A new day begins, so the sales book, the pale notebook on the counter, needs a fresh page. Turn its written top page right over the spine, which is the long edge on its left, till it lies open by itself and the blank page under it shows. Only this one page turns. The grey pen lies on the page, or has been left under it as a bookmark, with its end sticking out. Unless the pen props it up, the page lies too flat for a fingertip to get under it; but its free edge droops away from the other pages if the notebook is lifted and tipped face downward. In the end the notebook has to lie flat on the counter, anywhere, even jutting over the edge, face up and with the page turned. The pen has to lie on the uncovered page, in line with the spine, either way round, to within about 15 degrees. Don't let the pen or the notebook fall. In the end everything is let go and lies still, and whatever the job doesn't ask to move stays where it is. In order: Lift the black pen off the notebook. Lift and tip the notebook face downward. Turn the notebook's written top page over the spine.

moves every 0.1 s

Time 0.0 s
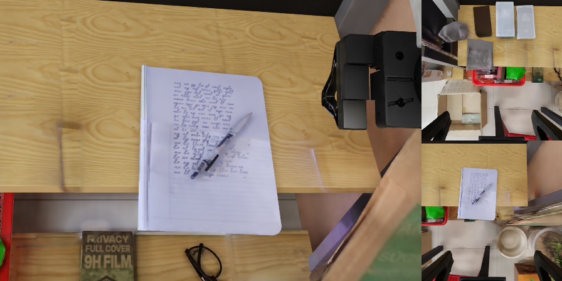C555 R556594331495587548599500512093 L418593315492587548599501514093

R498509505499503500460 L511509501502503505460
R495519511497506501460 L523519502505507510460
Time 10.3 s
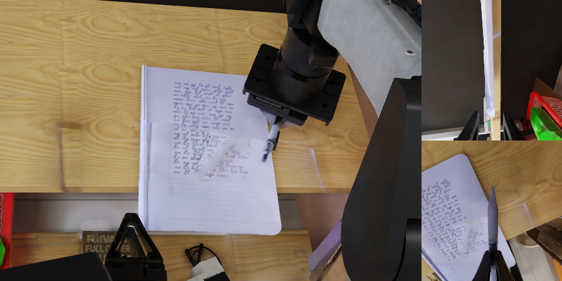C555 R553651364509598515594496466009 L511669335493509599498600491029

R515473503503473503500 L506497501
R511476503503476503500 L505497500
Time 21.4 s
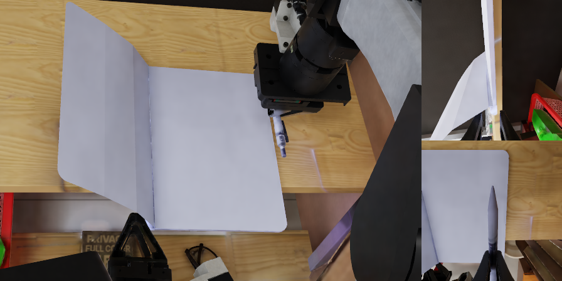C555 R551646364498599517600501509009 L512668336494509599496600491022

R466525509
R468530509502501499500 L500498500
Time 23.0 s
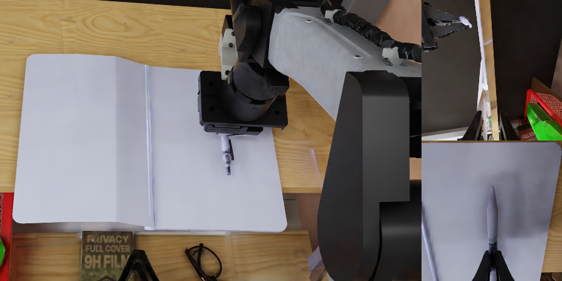C555 R539662367498598521600500508009 L514670325497509600494599491022

R496520499 L496489498501497496500
R496517499 L497489499501498496500
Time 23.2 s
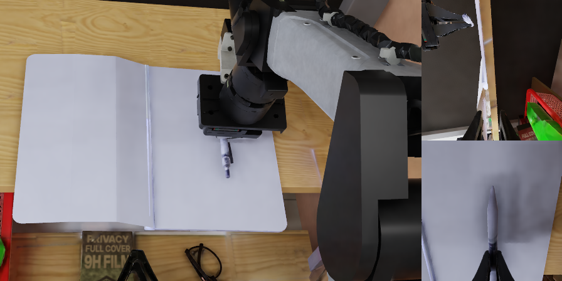C555 R539664366498598520600500508009 L514670325497509600495599491022

R496514500 L497489499501498496500
R496513500 L498489499501498496500
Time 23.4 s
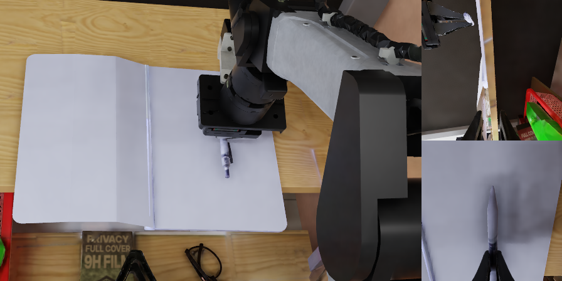C555 R539664366498598521600500508009 L513670325496509600496599491022

R496513499 L499489499501498497500
R496513499 L500492499
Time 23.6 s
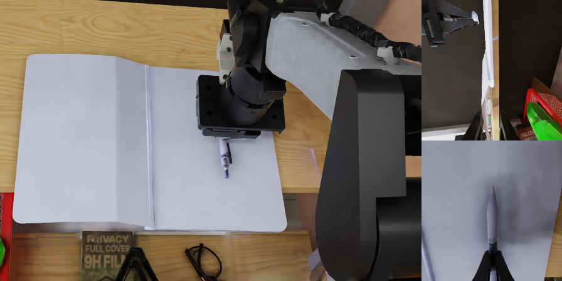C555 R538665367498598520600500508009 L513667325495508600498600492022

R497512499 L499497499
R498507499
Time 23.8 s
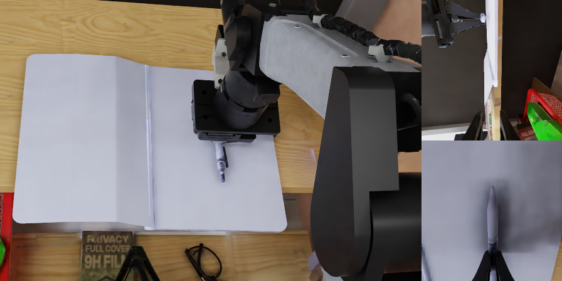C555 R538667366498598519600500509009 L513667325495508600499600492022

R500503500 L499502500
hold
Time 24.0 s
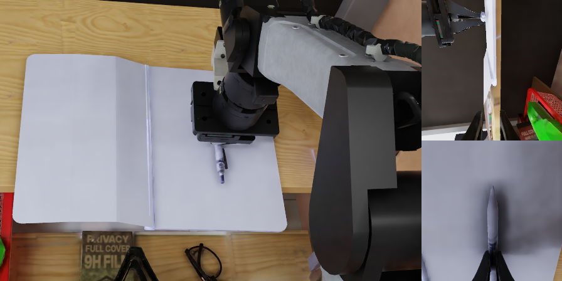C555 R538667366499598519600500509009 L513667325495508600498600492022

hold
hold
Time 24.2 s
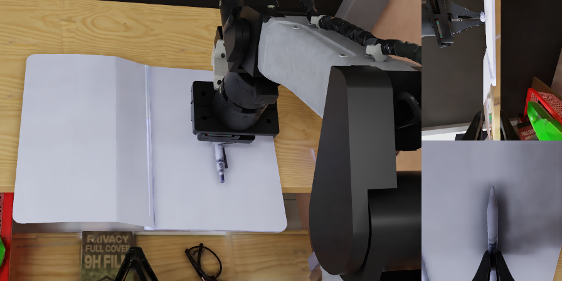C555 R538667366499598519600500508009 L513667325495508600498600492022

hold
R500500499500499500524
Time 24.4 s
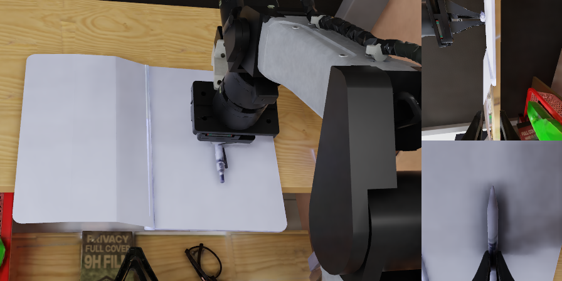C555 R538667366499598519600500508013 L513667325495508600498600492022

R500500499500499500524
R500500499500499500515
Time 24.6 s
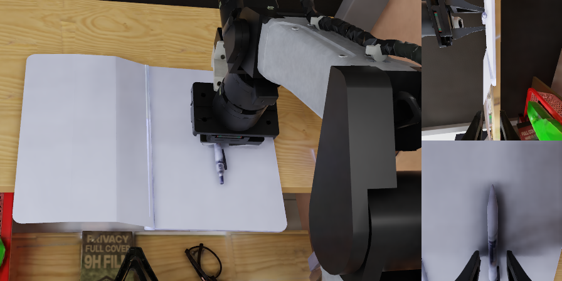C555 R538667366499598519600500508032 L513667325495508600498600492022

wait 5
R500489500
R500479500
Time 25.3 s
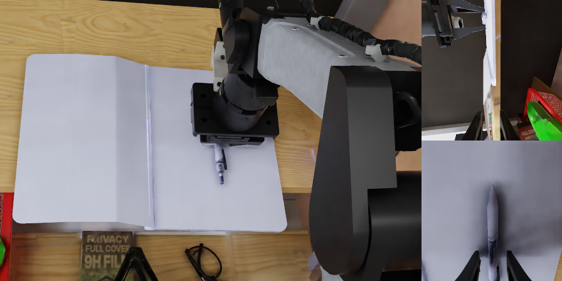C555 R538667366499598519600500509032 L513667325495508600498600492022

R504467498
R508456499
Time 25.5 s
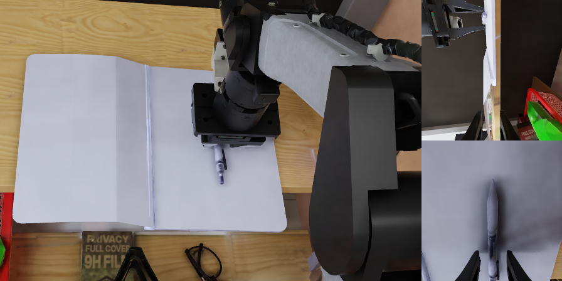C555 R538666365499599516600499509032 L513667325495508600498600492022

R515445496
R521440492
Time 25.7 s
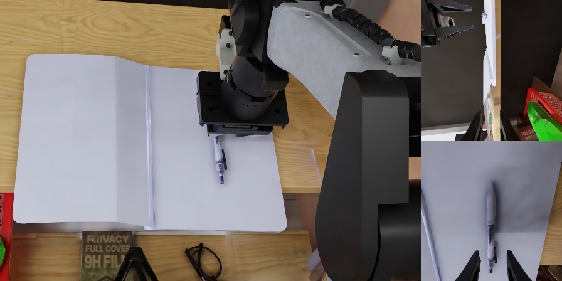C555 R539659365499598518599499510032 L513667325495508600498600492022

R527440488
R529442485
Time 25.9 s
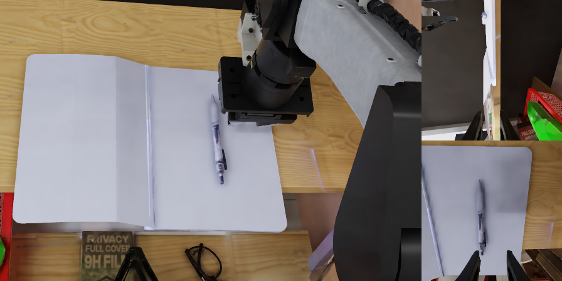C555 R544651364500598519600498509032 L513667325495508600498600492022

R519459487
R509474490
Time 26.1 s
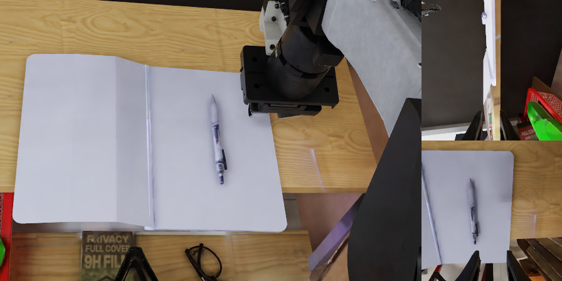C555 R548645363500598520600498508032 L513667325495508600498600492022

R501486493
R499489497
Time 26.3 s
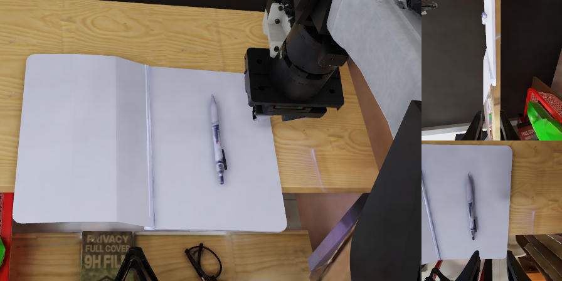C555 R549645361501598518600498509032 L513667325495508600498600492022

R499488499
R499488501
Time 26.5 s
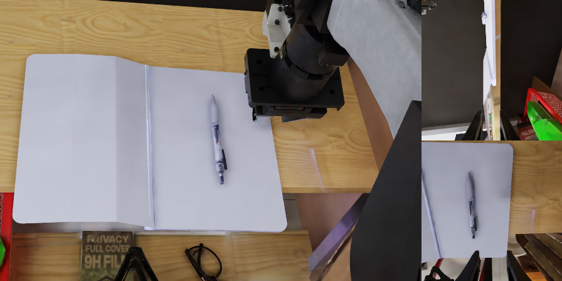C555 R548645361500599517600498509032 L513667325495508600498600492022

R499489501
R499491501
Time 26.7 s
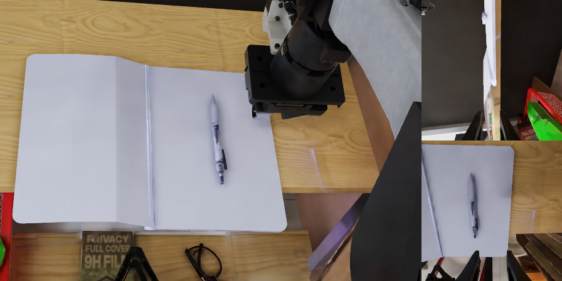C555 R548643361499598518600499510032 L513667325495508600498600492022

R499493500
R499496501
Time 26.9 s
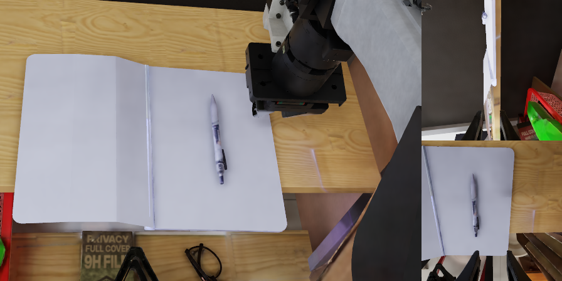C555 R548642361499598519600499510032 L513667325495508600498600492022

R500498501
hold
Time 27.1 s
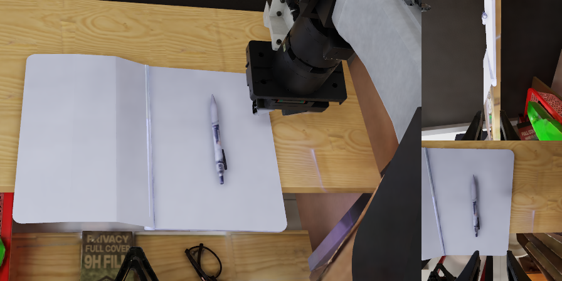C555 R548642361499598519600500510032 L513667325495508600498600492022

hold
hold
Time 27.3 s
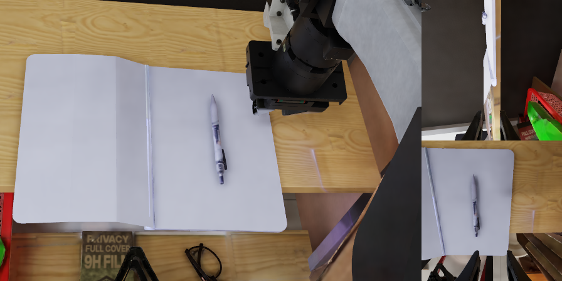C555 R548642361499598519600500510032 L513667325495508600498600492022

hold
hold
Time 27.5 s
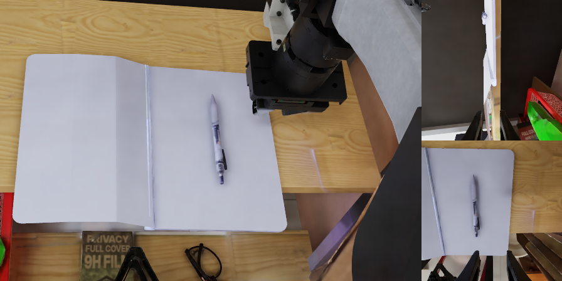C555 R548642361499598519600500510032 L513667325495508600498600492022

hold
hold
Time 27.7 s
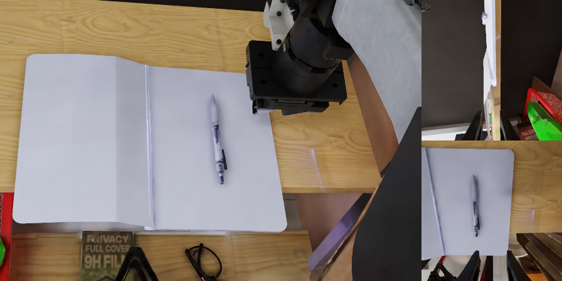C555 R548642361499598519600500510032 L513667325495508600498600492022

hold
hold
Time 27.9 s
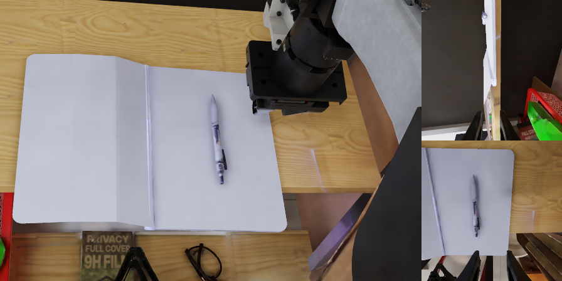C555 R548642361499598519600500510032 L513667325495508600498600492022

hold
hold
